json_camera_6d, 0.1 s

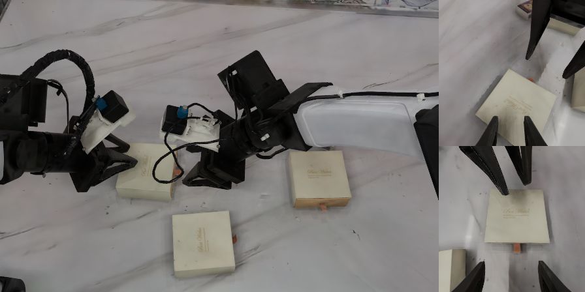R -43 30 751, -69 36 63, 6 -84 54, 61. L -152 15 746, 69 5 72, 48 72 -50, 31. Camera 707, 1 -55 -83
{"right": {"position": [-0.043, 0.030, 0.751], "rotation": [-0.720, -0.413, -0.558, 0.060, -0.838, 0.542], "gripper": 0.061}, "left": {"position": [-0.152, 0.015, 0.746], "rotation": [0.545, -0.691, -0.475, 0.479, 0.721, -0.500], "gripper": 0.031}}

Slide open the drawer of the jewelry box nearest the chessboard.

{"right": {"position": [-0.046, 0.031, 0.764], "rotation": [-0.711, -0.438, -0.550, 0.071, -0.823, 0.564], "gripper": 0.055}, "left": {"position": [-0.152, 0.015, 0.746], "rotation": [0.544, -0.691, -0.476, 0.478, 0.721, -0.502], "gripper": 0.030}}
